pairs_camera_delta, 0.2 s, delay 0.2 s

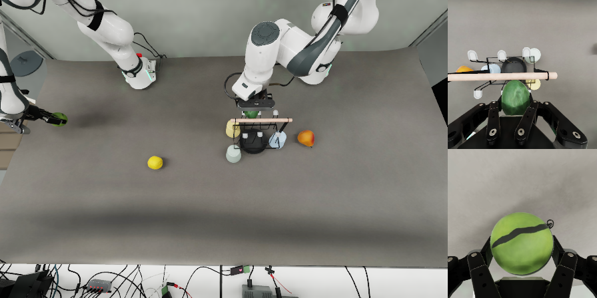R -878 -162 989, 20 7 98, -86 -46 20, 75. L 116 -166 784, 4 34 94, -100 0 4, 59. Camera 936, -4 -34 -94

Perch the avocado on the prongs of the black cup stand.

R: position x=+0 y=+0 z=+0 rotation rx=+0.0 ry=+0.0 rz=+0.1 grip=-40 | L: position x=+2 y=+0 z=+1 rotation rx=+0.0 ry=+0.1 rz=-0.2 grip=-40
